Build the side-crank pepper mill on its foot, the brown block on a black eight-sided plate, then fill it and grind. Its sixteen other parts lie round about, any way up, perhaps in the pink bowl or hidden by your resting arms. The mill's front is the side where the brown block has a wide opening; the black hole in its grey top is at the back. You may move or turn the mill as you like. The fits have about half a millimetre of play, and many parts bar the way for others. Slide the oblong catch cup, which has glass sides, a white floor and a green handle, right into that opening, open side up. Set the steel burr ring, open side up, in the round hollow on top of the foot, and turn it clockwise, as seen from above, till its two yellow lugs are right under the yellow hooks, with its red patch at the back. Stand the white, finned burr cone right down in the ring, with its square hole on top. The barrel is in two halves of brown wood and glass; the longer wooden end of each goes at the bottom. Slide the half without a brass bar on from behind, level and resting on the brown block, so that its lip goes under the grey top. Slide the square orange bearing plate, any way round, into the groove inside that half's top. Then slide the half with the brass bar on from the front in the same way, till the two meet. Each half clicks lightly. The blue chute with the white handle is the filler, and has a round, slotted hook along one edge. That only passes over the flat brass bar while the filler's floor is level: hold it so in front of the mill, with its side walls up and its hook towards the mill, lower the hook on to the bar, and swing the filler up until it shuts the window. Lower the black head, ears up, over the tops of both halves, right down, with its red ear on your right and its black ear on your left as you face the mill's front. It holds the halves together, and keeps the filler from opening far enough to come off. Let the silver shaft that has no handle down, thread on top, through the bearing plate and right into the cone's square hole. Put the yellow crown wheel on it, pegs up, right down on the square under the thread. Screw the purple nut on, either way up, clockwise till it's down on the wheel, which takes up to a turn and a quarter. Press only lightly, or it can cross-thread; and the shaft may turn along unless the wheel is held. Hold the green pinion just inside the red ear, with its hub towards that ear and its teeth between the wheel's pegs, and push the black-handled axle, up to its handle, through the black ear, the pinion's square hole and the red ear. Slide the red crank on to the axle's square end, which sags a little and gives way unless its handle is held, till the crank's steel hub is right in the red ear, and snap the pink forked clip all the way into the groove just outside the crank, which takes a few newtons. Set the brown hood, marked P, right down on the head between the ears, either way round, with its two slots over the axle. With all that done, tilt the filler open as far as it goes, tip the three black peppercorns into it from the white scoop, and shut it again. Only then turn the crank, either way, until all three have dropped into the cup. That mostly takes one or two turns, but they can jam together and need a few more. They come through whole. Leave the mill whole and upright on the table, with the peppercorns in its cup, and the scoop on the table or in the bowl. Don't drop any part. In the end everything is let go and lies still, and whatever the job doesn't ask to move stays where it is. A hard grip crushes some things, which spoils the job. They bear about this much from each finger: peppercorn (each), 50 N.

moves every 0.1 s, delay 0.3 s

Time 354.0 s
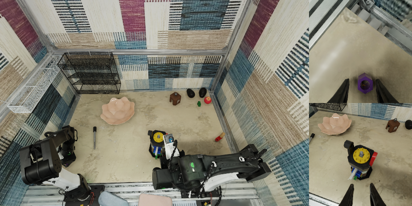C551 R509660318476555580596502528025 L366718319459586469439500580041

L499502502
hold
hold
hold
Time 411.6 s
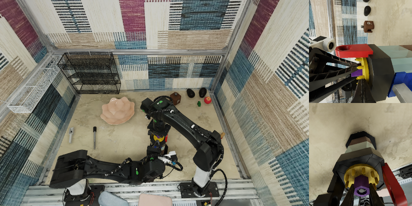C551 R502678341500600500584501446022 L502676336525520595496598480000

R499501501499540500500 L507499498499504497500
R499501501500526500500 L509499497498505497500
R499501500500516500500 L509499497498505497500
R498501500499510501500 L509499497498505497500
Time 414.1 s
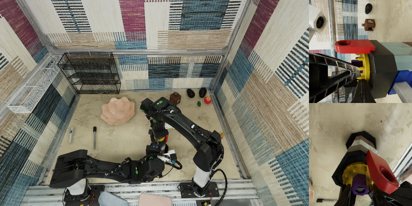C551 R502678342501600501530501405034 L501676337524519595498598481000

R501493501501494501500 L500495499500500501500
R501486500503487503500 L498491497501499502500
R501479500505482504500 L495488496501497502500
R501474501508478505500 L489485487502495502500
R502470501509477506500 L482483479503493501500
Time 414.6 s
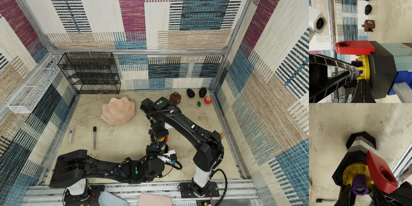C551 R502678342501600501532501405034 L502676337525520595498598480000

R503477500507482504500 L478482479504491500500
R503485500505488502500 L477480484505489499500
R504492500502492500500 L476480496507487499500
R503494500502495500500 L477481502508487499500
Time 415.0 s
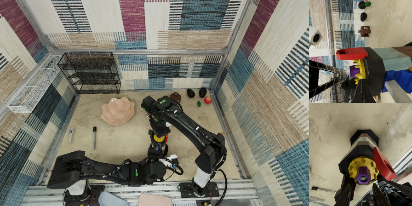C551 R501671342494600507549509413034 L504677330532525591493597476000

R503494500502496500500 L478481505508487498500
R503494501502497500500 L479480505508488498500
R503494501 L480480505508488498500
R503495501 L480479505508488498500
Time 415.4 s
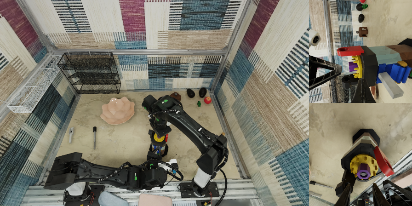C551 R502671342493600507553510416034 L503677328532526591492596475000

R503497501 L482480505508489498500
R502499501 L485483505507490498500
L488488504506492499500
L491492503505493500500
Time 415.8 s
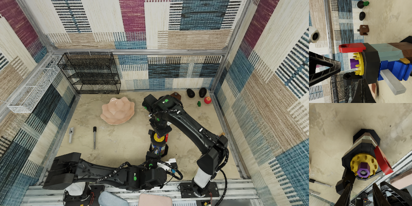C551 R502669342492599508555511418034 L501674328529525593494597476000

L493495502504495500500
L495497502502497500500
L498499501
hold
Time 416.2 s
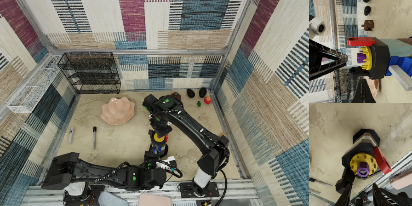C551 R502669342492599508556511418034 L499672328523520595496598480000

hold
hold
hold
hold
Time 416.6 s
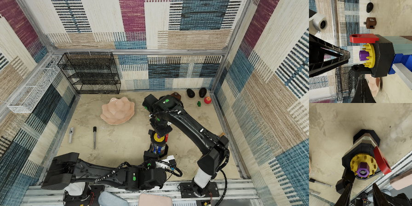C551 R502669342493599509556511418034 L498671329522519596497598481000

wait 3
R498498498502498499500
R498496497504495499500
R497489494509488498500
R496481490514482498500
R499475490521473496500
R503473492526468495500
R515480500529462491500
R524486507532458489500
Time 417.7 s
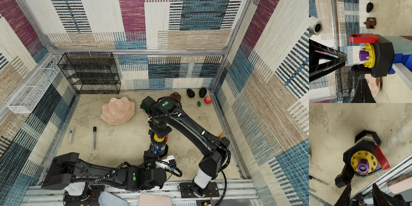C551 R501666340494598516565516425034 L498671329522519596497598481000

R528491513533456487500 L497495502500499500519
R525490516534455487500 L495489505500498499519
R521488519535454488500 L489472508499496498533
R520488521535454488500 L484456509498495496520
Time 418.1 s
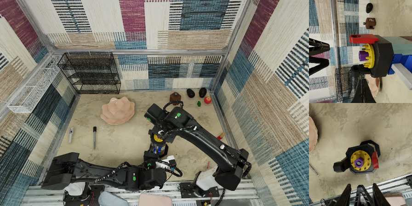C551 R509661336489591540590526465034 L498671329522519596496598481005

R518487520535453487500 L474450513495492494511
R513485517535451488500 L466455515493490494500
R507485514534449488500 L452486520488484493500
R503485512533448488500 L441515523484479492500
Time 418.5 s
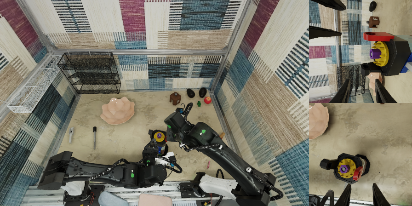C551 R522660339480578559598518510034 L496659331520520596504598479038

R498484509532448488500 L431539526480474490500
R494483507531448489500 L426548526478471486500
R490485504528450491500 L425547525477470482500
R490486501527452492500 L425545523477469479500
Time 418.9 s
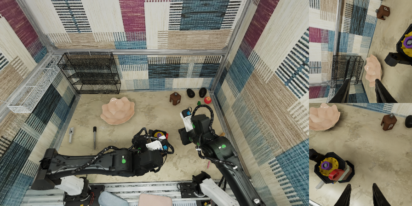C551 R533659343467565568590499544034 L481654340505530595522593469038

R488487500523457494500 L427547521477470478500
R488490497520462496500 L431548520477471478500
R488489495517468498500 L435549519476472478500
R489486495517473499500 L439549519476473478500
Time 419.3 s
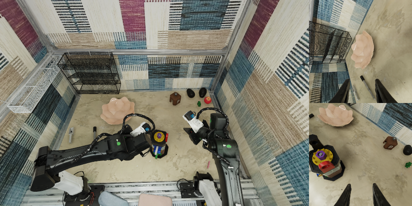C551 R538658345451557566569479569034 L457665351482552584553577464038

R491485495514479501500 L443548520476474477500
R491486496512483502500 L445548520477475476500
R490488496508488503500 L448548521477475476500
R490489497507491503500 L450551522476476476500
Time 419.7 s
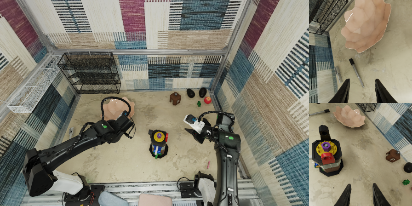C551 R538658345440554559552470580034 L435676360471571564577557471038

R491490497505493504500 L453550524476477475500
R492489498504494504500 L453545525478477474500
R492490498504495505500 L456542521479479475500
R494491499503496504500 L459541518479480476500
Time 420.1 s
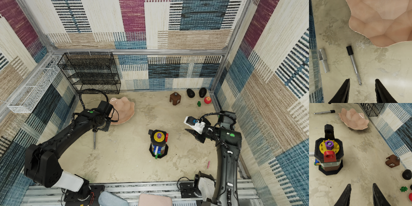C551 R537658345437552557545466582034 L412689368472589537594532493038

R495494499502497503500 L473540509482487481500
R498496500 L485538502485492485500
R499498501 L498531493489497490500
L505524492492500494500
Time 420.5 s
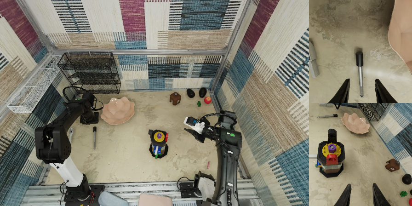C551 R536656345433549556543464583034 L394700379487598516598510518038

L505517493494501496500
L503515493494501498500
L503515492494501498500
L502515492494501499500
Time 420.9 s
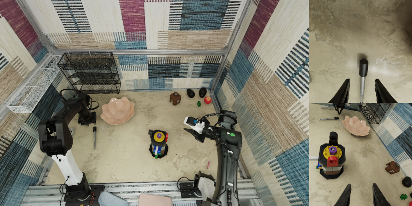C551 R535655345432548555542464583034 L390706380494599509597503524038

L502514492494501499500
L502514491494501499500
L502513492494501499500
L501509493496501499500
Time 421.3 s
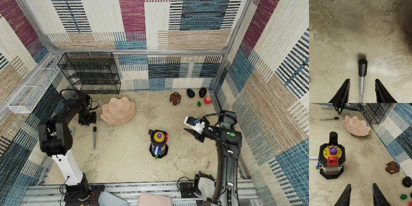C551 R535655345432548555542464583034 L391707380495599509597503524038

L501505494497501499500
L501502495
L500500498
hold
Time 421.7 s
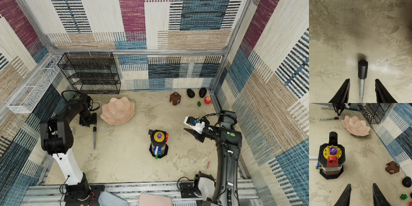C551 R535655345432548555542464583034 L391710379496600505597503524038

hold
hold
hold
hold
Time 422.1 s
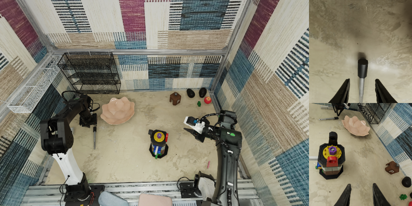C551 R535655345432548555542464583034 L391710378496600504597502523038

hold
L500504501
L501509500
L502517500
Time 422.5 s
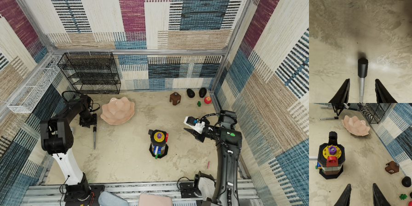C551 R535655345432548555542464583034 L391710378497600504597503523038

L503524501501501500500
L502525503
L502523506
L501517508503501500500
L499513508503500500500
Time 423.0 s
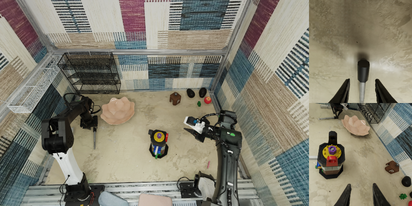C551 R535655345432548555542464583034 L391715376497600501597503523038

L499507507503500500500
L500504505
L500502504
L500502503
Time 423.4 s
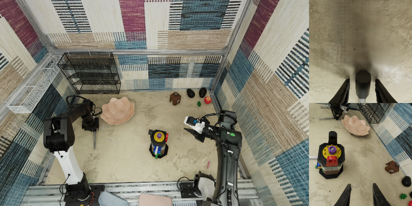C551 R535655345432548555542464583034 L391721377497600502597503522038

L500502502
L500502502
hold
hold
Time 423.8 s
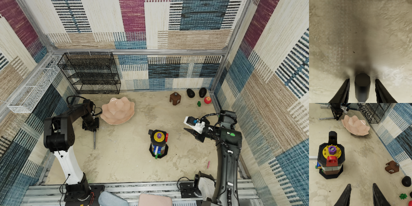C551 R535655345432548555542464583034 L391721377497600503597502522038

L500501500501500500471
L500501500501500500471
L498501499500500502485
L498501498499500502491
L497501498499500502491
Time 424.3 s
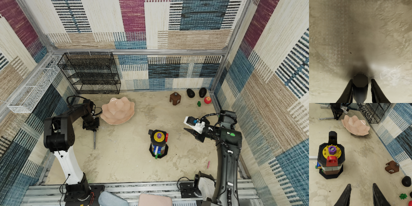C551 R535655345432548555542464583034 L392721378499600504598500522020

L497501498499499502491
L497499498
L497496498
L497487498
L497477499
L497472499
L498467501
L499470504
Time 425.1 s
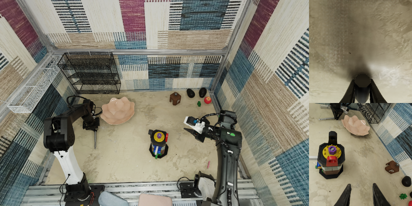C551 R535655345432548555542464583034 L392721378499600503598501522020

L500473505503500500490
L500476504504500500490
L500477505504500500490
L500477506505500500490
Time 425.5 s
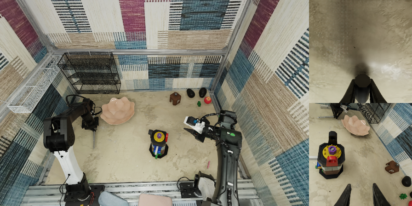C551 R535655345432548555542464583034 L392719377497600500598503522020

L501477506505500500490
L501479506505500500490
L500485505503500500490
L500494502
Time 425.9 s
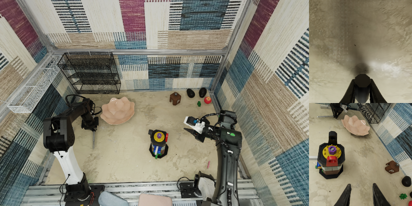C551 R535655345432548555542464583034 L392717376497600500598503522020

hold
L501504498
L501505499
L501504500
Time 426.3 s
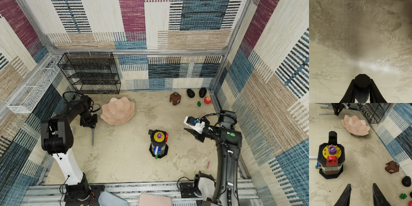C551 R535655345432548555542464583034 L391712378497600504598502522020

L501504500
L501504500
L501504500
L500504500
L500504500
L501504500
R505505506499503501500 L501504500
R509509513498506501500 L500503500
R519519528495511502500
R527529540493516503500
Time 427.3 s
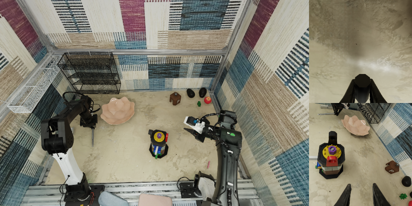C551 R535655345432548556543464583034 L391712378497600504598502522020

R536536552491521504500
R540539558491524504500
R542536560493525503500
R541531559495525502500
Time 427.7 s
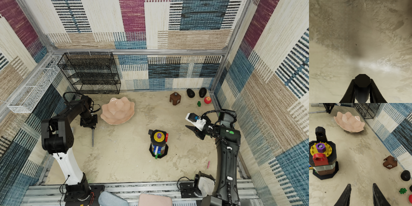C551 R541662354437550560553472580034 L391713378497600504598502522020

R542531560495526502500
R542532562494526502500
R542533561494526502500
R542530559495526502500
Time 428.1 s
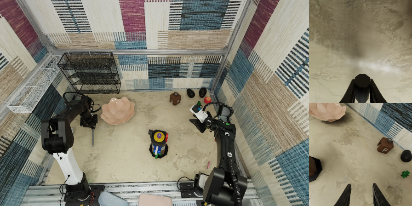C551 R551673369448555566569482570034 L391713378497600504598502522020

R543524562497526501500
R544521565498526500500
R543522564497526500500
R540524561496525501500
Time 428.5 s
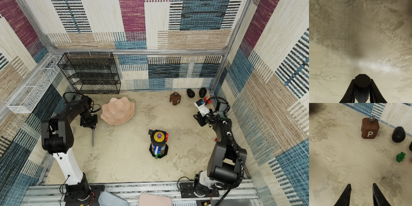C551 R564688386463562569585493552034 L391713378497600504598502522020

R538525557496525501500
R537525556496524501500
R528523546497519501500
R520520538498515500500
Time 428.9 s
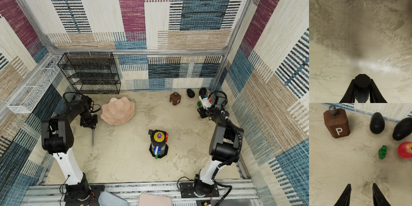C551 R576698404479567571595498530034 L391713378497600504598502522020

R510514525500509499500
R504509518501505499500
R502504512502503499500
R502501509502502498500
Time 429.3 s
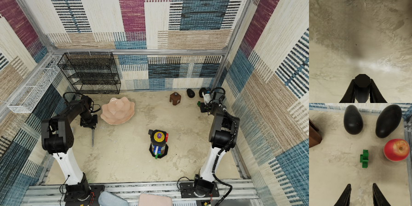C551 R585707417490571570599501513034 L391713378497600504598502522020

R501499508503501498500
R501499508502500498500
R500499507502500498500
R500500507
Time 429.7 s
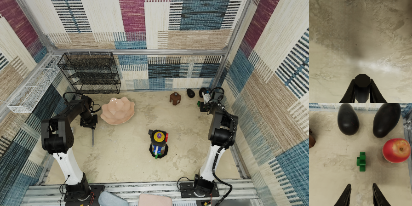C551 R586709419492572569600502509034 L391713378497600504598502522020

R499501505
R499501503
R500500502
R501498501
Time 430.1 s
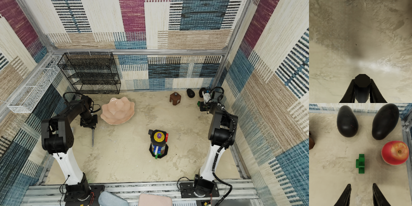C551 R586708420493571570600501509034 L391713378497600504598502522020

hold
hold
hold
hold
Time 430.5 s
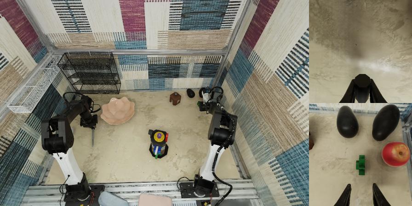C551 R585709421494571570600500509034 L391713378497600504598502522020

R500502502
R500505505
R499510510
R498516514
R497518515
R497518515
R498512512
R499508509
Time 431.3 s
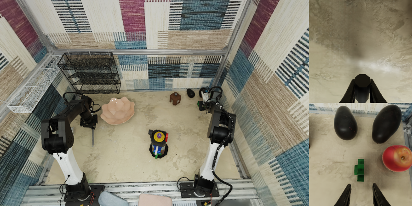C551 R586712424494571571600500510034 L391713378497600504598502522020

R500503505
R500501503
hold
hold
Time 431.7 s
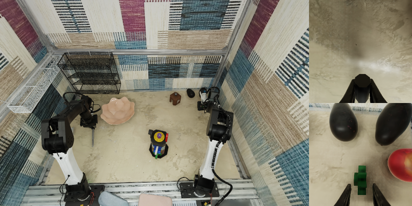C551 R585716428493571570600500510034 L391713378497600504598502522020

R499502500
R499503500
R499502500
R499502500
hold
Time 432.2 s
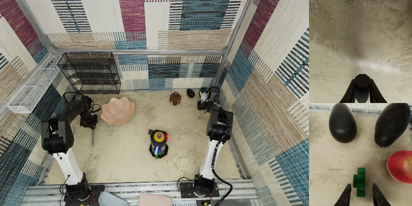C551 R585715428494570571600499509034 L391713378497600504598502522020

hold
hold
R500500500501499500472
R500500500501499500472
R500498499500499500487
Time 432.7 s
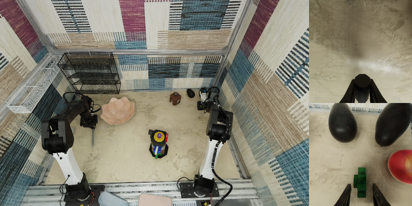C551 R585716428494571570600500509034 L391713378497600504598502522020

R500496498500499500488
R500487498500499500488
R499477498500499500488
R499472498
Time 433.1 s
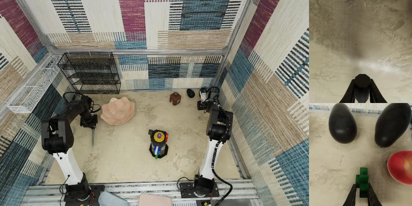C551 R585716429494570571600500509018 L391713378497600504598502522020

R499469498
R499472496
R499475496
R499477496
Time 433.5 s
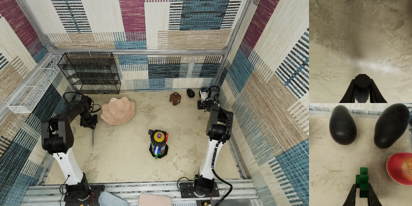C551 R585714429493571570600500509018 L391713378497600504598502522020

R499478497
R500477498
R500477498
R500479499
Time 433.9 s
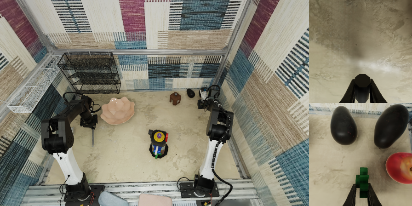C551 R585713429493572569600501509018 L391713378497600504598502522020

R500486500
R500495500
R500503499
R500505498
